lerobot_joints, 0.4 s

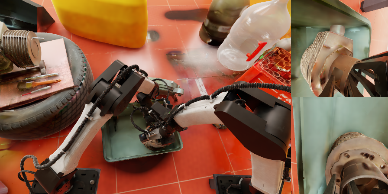R joints 52 129 61 -21 -12 -57, 180 -24 109, -16 14 -98, 94 32 -10, 18. L joints -36 153 97 -53 45 40, 235 -7 115, -61 -43 -67, -66 -19 72, 20. Camera 33 80 797, 48 -4 -88, 4 -100 6
{"right_j1.pos": 51.6, "right_j2.pos": 129.3, "right_j3.pos": 60.7, "right_j4.pos": -20.7, "right_j5.pos": -12.0, "right_j6.pos": -56.6, "right_grip.pos": 19, "left_j1.pos": -35.8, "left_j2.pos": 153.2, "left_j3.pos": 96.8, "left_j4.pos": -53.3, "left_j5.pos": 44.6, "left_j6.pos": 40.3, "left_grip.pos": 22}

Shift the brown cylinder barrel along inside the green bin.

{"right_j1.pos": 48.9, "right_j2.pos": 115.2, "right_j3.pos": 64.1, "right_j4.pos": -38.6, "right_j5.pos": -11.9, "right_j6.pos": -62.6, "right_grip.pos": 19, "left_j1.pos": -29.1, "left_j2.pos": 147.6, "left_j3.pos": 108.1, "left_j4.pos": -73.3, "left_j5.pos": 40.1, "left_j6.pos": 49.6, "left_grip.pos": 31}
